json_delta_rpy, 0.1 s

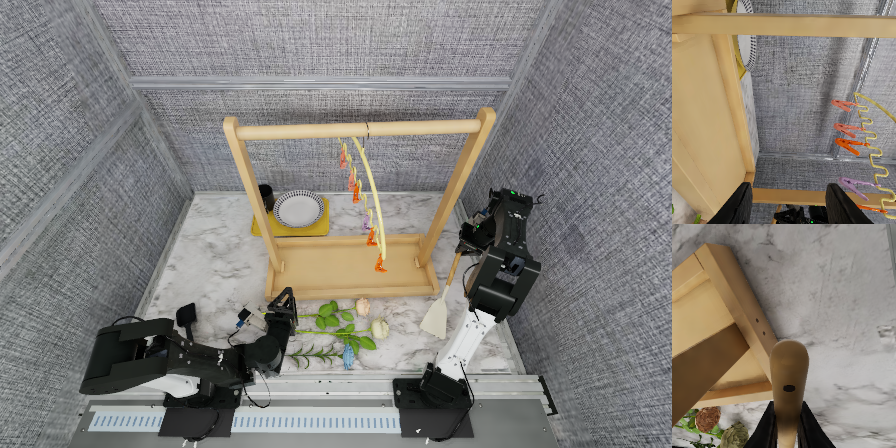R 370 -439 140, 10 25 -96, -38 -88 -27, 14. L 207 76 166, 99 -16 -3, 3 2 100, 50. Camera -124 -51 892, 62 0 -78, 0 -100 0

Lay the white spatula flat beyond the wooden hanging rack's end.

{"right": {"position": {"x": 1.4, "y": -4.8, "z": -15.9}, "rotation": {"roll": -2.3, "pitch": 2.1, "yaw": 3.8}, "grip": 0.00}, "left": {"grip": 0.55}}
